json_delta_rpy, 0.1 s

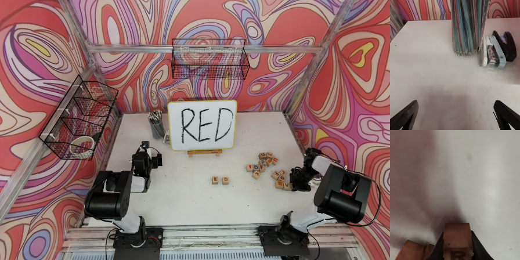R 206 -419 20, -1 1 -100, -99 15 1, 29. L 380 306 64, 89 7 -46, 5 -100 -5, 94. Camera -133 72 882, 64 -1 -77, -2 -100 0

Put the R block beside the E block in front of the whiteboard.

{"right": {"position": {"x": 1.3, "y": 2.7, "z": 18.6}, "rotation": {"roll": -0.1, "pitch": -0.1, "yaw": 2.3}, "grip": 0.16}}
